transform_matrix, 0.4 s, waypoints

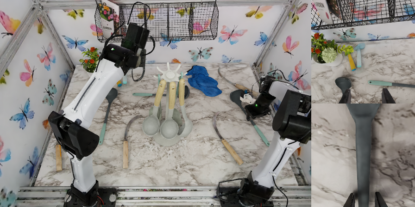R 360 -435 13, -2 0 -100, 31 -95 0, 25. L 478 137 330, 79 14 -60, 4 -98 -17, 34. Camera -106 31 835, 56 1 -83, 0 -100 -2
right matrix: 0.949 0.314 -0.017 0.360 0.314 -0.949 -0.001 -0.435 -0.017 -0.005 -1.000 0.013; gripper: 0.025
left matrix: 0.610 0.043 0.791 0.478 -0.112 -0.984 0.140 0.137 0.784 -0.174 -0.596 0.330; gripper: 0.034

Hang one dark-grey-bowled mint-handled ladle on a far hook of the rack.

right matrix: 0.951 0.309 -0.016 0.362 0.309 -0.951 0.003 -0.435 -0.014 -0.007 -1.000 0.011; gripper: 0.000
left matrix: 0.607 0.045 0.793 0.477 -0.110 -0.984 0.140 0.136 0.787 -0.172 -0.592 0.330; gripper: 0.035
